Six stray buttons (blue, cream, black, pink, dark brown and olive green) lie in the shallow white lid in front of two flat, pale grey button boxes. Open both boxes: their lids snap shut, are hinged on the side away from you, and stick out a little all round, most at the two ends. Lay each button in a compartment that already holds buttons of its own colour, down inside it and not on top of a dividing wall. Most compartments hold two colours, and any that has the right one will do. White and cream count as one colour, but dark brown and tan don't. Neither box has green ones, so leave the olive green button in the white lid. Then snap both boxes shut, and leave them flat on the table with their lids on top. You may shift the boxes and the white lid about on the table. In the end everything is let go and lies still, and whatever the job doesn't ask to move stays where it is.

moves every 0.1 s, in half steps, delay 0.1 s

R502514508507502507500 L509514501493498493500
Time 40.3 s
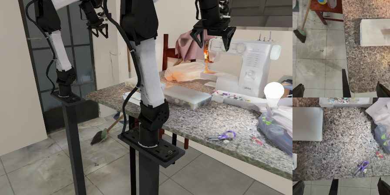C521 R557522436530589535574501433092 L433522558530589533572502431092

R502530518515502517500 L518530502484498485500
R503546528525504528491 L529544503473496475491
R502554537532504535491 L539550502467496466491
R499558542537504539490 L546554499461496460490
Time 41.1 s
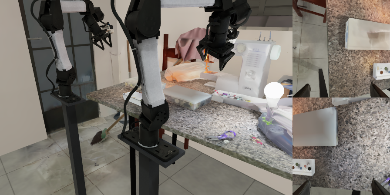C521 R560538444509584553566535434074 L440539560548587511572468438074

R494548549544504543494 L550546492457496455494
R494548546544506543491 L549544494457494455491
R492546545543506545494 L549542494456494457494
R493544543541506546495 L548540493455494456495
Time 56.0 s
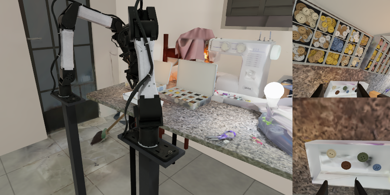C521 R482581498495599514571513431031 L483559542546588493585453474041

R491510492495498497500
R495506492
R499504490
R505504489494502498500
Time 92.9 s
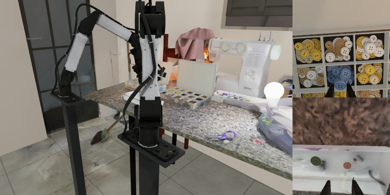C521 R498585484498599511572509432024 L495583541518595524571504430014

R501546491484500499500 L500520500497500505510
R501528496491500499500 L498520499497500505505
R501520498493500500500 L498516499
R501516498494500501500 L500512500498500503500
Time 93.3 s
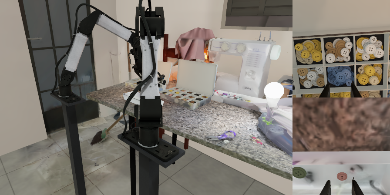C521 R498592482498600502572503431024 L496583542518595524572504430025

R500514500 L501500498500500500500
R501508503 L503492499499500497500
R502500504 L503486499
R502500504 L503480499501500496500
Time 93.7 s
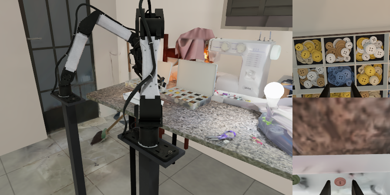C521 R498595481498600500572501431024 L496582542519595524572504430025

R502500504500500500500 L506476499
L504476501502500494500
R502502501 L504476501
L504478501502500494500
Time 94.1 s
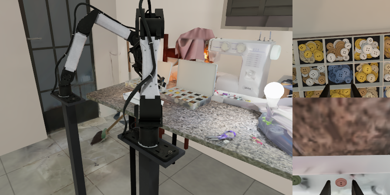C521 R498595482498600500572501431024 L496580542521595525572503430025

L504484501
L503490499
L503496499
hold
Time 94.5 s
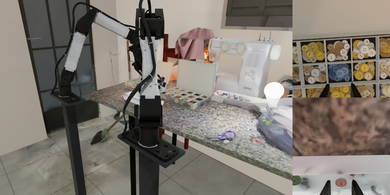C521 R498595482498600500572501431024 L496578542523594525572502430025

hold
R502502501498500499495
R502502501498500499495
R503502499498500499492
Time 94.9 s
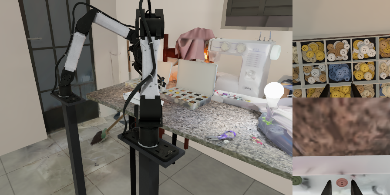C521 R498595482498600500572502431021 L496578542523594525572502430025

R504502498498500499492
R502502497499500497492
R502502497499500497494
R505502496499500497494
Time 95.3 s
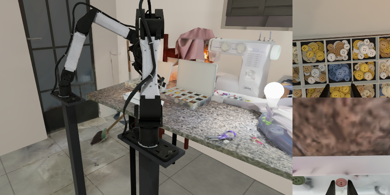C521 R498595482497600500572502431014 L496578542523594525572502430025

R503502495499500497495
R503502495499500497506
R503482502506500499500 L480494501501512496500
R505462508513500499500 L458488506502522489500
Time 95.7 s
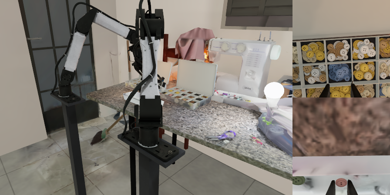C521 R498595482497600500572502431013 L496577542523594525571501430025

R503434514523500498500 L436486511502528489495
R503404521532500499500 L431488514503532492495
R501382532540500500500 L434496509502536494494
R519398536531498501500 L434500517503542492492
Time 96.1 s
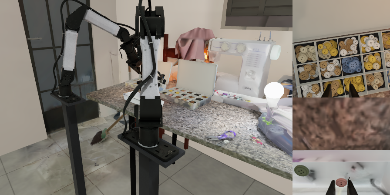C521 R498589483498600506572505431013 L488573546535590525564497423020

R539424535517494499500 L434496528502546489493
R537448534510492499500 L451498520501540491500
R547454541508490498500 L459498523501544491500
R551462543506488499500 L460498529502548489500
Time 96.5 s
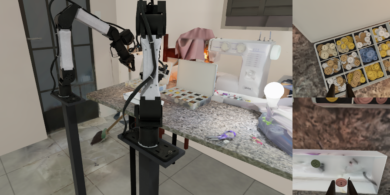C521 R503581486499599512573509432013 L478569553545587521551495414012

R544466538507488497500 L466502523501542491500
R550470540507488497500 L476498530502544487495
R555472541505486496500 L486498536501550484495
R549474539507488497500 L492500531500542486500
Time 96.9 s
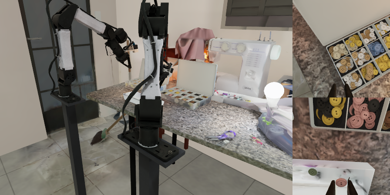C521 R510580490500600509576506435013 L472567561553583515536494407007

R551474538507488497500 L516502541501544484495
R551474538506486499500 L533506548501548484495
R546474535507488497500 L532508542500540486500
R547478533507488497500 L539512542501542484500
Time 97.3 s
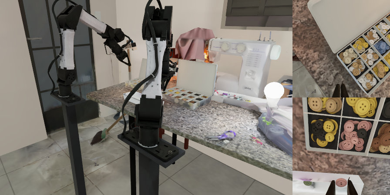C521 R518580494501600507578504438013 L472566571561579506518494402000

R549478535504488498500 L551512543500546481500
R543478533507490497500 L546512540499538483506
R536484529508492498500 L545518534499538483500
R525486524508492498500 L546516532499536483500
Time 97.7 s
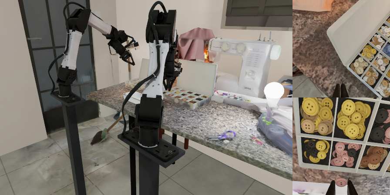C521 R524582496502600505581501441013 L478567580566575496500495400000

R521486523508492498500 L548516536500536481500
R517484518507494500500 L532520521497526486500
R515482517507496500500 L528520516497522486500
R514482519508496498500 L526516515496520488500
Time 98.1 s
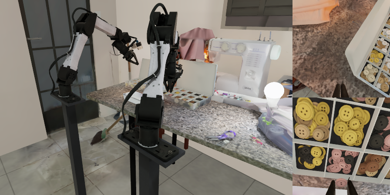C521 R526584497502600503582500443013 L484567586570570488485498401000

R514482519508496498500 L525518516495520490500
R512482518508496498500 L522524514495516492500
R514482519510498499500 L518524512495514492500
R514480519510498499500 L517524511494514494500
